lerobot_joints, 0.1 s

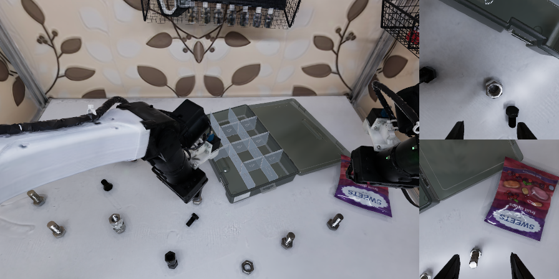R joints -8 74 58 -50 1 0, 296 -345 142, 40 -6 -91, -14 -99 0, 50. L joints -42 112 86 -52 2 3, 314 26 74, 14 -17 -97, -70 -71 2, 50. Camera 10 -13 571, 68 -2 -74, -3 -100 0
{"right_j1.pos": -7.5, "right_j2.pos": 74.4, "right_j3.pos": 58.4, "right_j4.pos": -50.0, "right_j5.pos": 0.7, "right_j6.pos": 0.4, "right_grip.pos": 53, "left_j1.pos": -41.7, "left_j2.pos": 111.8, "left_j3.pos": 85.7, "left_j4.pos": -51.6, "left_j5.pos": 1.8, "left_j6.pos": 3.0, "left_grip.pos": 53}

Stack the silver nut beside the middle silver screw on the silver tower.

{"right_j1.pos": -7.5, "right_j2.pos": 74.4, "right_j3.pos": 58.4, "right_j4.pos": -50.0, "right_j5.pos": 0.7, "right_j6.pos": 0.4, "right_grip.pos": 53, "left_j1.pos": -42.5, "left_j2.pos": 113.8, "left_j3.pos": 87.3, "left_j4.pos": -51.2, "left_j5.pos": 0.5, "left_j6.pos": 1.9, "left_grip.pos": 54}
